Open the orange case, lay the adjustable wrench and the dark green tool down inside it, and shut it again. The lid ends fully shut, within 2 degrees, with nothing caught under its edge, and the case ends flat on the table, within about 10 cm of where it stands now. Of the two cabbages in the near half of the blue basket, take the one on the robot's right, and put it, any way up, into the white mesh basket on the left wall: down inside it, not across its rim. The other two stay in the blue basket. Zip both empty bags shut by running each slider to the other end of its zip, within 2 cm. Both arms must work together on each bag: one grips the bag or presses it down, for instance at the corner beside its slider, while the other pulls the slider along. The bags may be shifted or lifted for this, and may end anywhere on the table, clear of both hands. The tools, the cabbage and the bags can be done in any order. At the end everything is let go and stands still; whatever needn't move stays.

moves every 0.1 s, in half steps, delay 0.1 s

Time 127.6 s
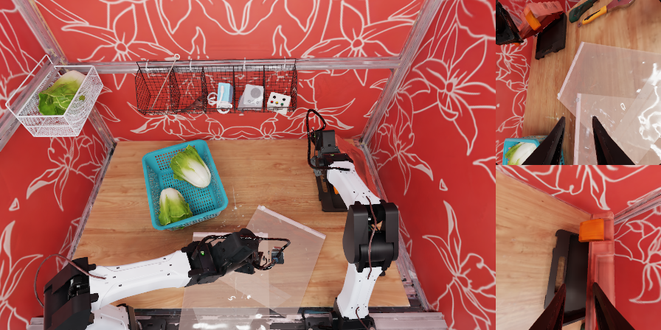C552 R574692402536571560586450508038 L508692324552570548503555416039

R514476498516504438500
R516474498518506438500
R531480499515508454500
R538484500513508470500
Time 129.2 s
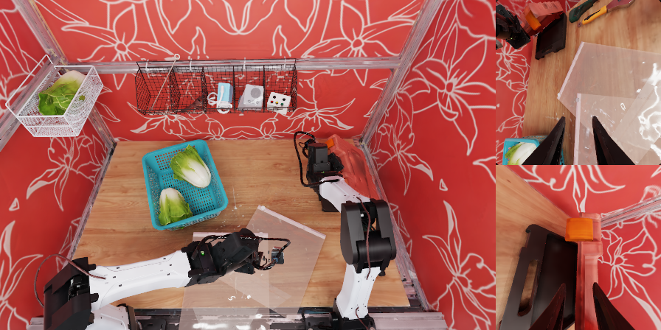C552 R580693403557549567563422504038 L508692324552570548503555416039

R509512491
R511512492
R511510492
R509506495
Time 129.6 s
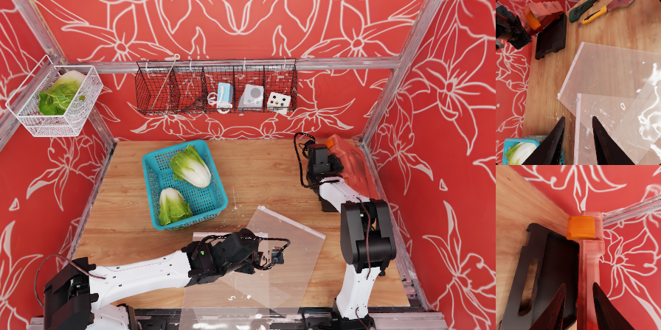C552 R580694402557549566562422504038 L508692324552571548503555416039

R507502497
R504502499
hold
R500504498
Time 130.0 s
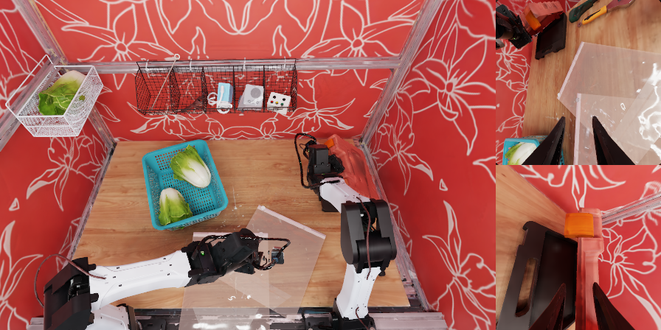C552 R581694402558548566562421503038 L508692324552571548503555416039

R500504498
R500504500
hold
hold
R498504500
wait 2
R500502500498498500462
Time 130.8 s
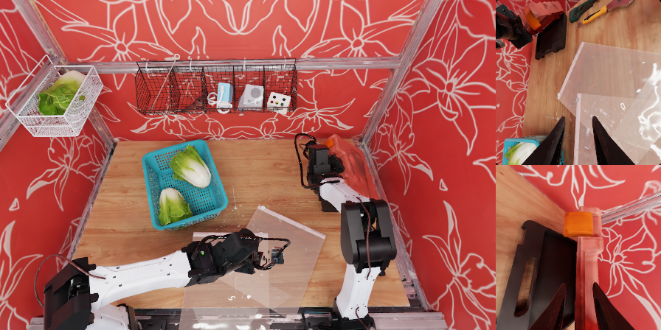C552 R582694402559548565561421502038 L508692324552571548503555416039

R500502500498498500462
R498502500500498500484
R498502500500498500490
R498502500500498500490
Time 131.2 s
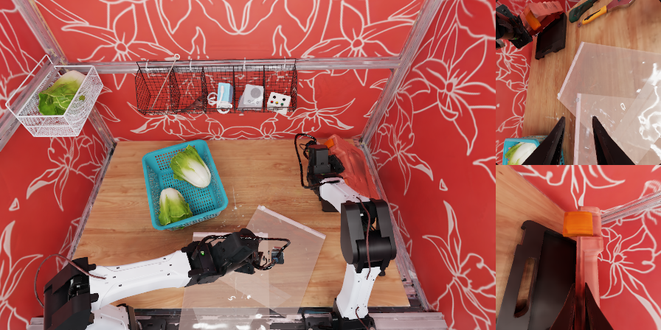C552 R582694402559547565561421502011 L508692324552571548503555416039

R498502500498498502490
R512486500498498510490
R526472500499498518490
R541458498499498530490
R547446495500498540490
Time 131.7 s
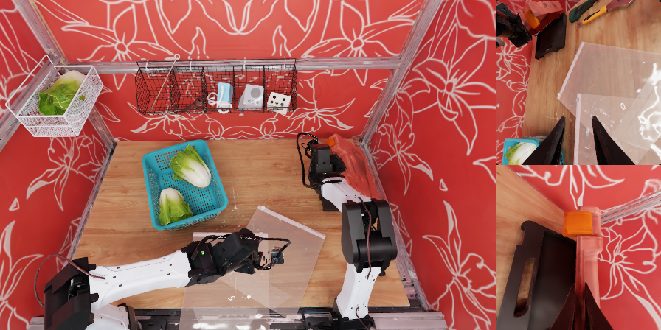C552 R584693402558549566563423502011 L508692324552571548503555416039

R546444491499496546490
R540444490500496551490
R538448490500496551490
R536450487500496553490
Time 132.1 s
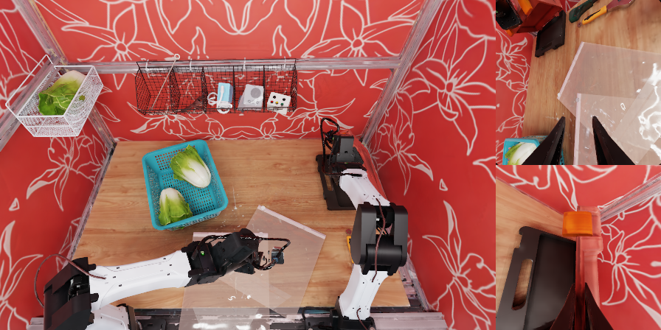C552 R594687403547559566577436502011 L508692324552571548503555416039

R538454488502496555490
R538458488502498555490
R540464492502498555490
R537470498504498553490
